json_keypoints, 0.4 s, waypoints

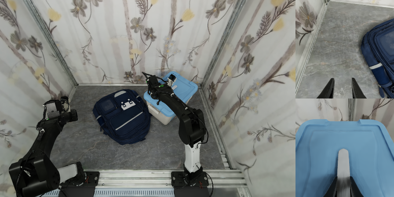R 471 -219 229, 63 -60 -50, -70 -71 -2, 20. L 327 401 162, 68 13 -72, 19 -98 1, 30. Camera -134 -64 880, 63 -1 -77, 0 -100 1
{"right": {"points": [396.0, -147.1, 288.6, 485.1, -204.6, 229.0, 457.0, -233.2, 228.2]}, "left": {"points": [245.0, 385.4, 248.1, 331.9, 376.2, 162.1, 322.3, 425.5, 161.8]}}

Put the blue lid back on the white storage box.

{"right": {"points": [397.1, -146.4, 263.8, 483.0, -206.2, 203.3, 462.6, -227.3, 202.3]}, "left": {"points": [245.1, 385.2, 248.3, 332.0, 376.1, 162.4, 322.5, 425.1, 162.1]}}
